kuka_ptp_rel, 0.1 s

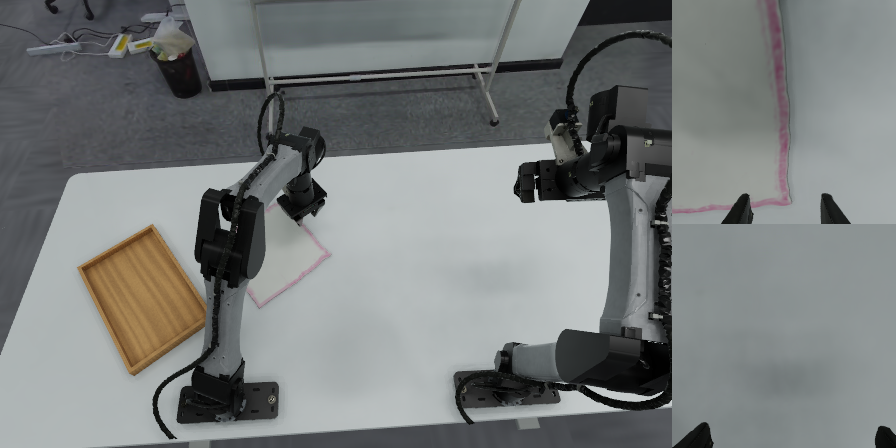R joints -13 76 98 -84 -5 -11, 273 -328 318, 48 -2 -88, -2 -100 1, 93. L joints -21 127 108 -70 1 -56, 403 117 74, 1 -2 -100, 57 -82 3, 41. Camera -150 46 891, 54 0 -84, -5 -100 -3

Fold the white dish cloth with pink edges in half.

L: PTP_REL {A1 -0.06, A2 0.17, A3 -0.43, A4 0.55, A5 0.03, A6 -0.19}
L: GRIP(39.7)
